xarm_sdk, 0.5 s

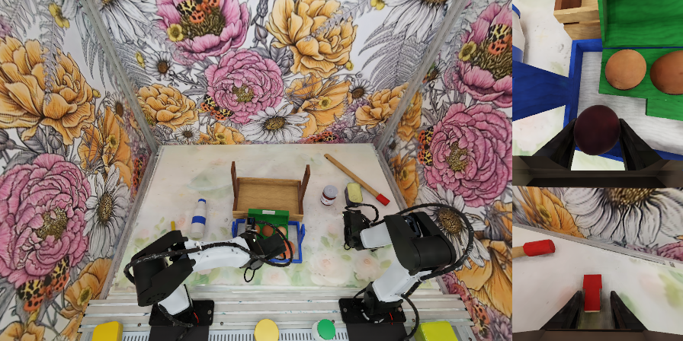R 258 -430 20, 30 -86 -41, -94 -33 1, 41. L 197 100 40, 50 14 -85, 3 -99 -15, 52. Camera -126 71 889, 63 -1 -78, -1 -100 0
right.set_servo_cartesian([258.4, -429.6, 19.7, 178.2, -66.0, -68.9])
right.set_gripper_position(371)
left.set_servo_cartesian([197.4, 99.8, 39.6, -170.3, -30.2, -3.1])
left.set_gripper_position(479)

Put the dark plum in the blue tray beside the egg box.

right.set_servo_cartesian([263.4, -426.5, 13.4, 179.5, -65.1, -69.0])
right.set_gripper_position(363)
left.set_servo_cartesian([196.6, 102.5, 35.0, -170.0, -29.9, -3.3])
left.set_gripper_position(430)
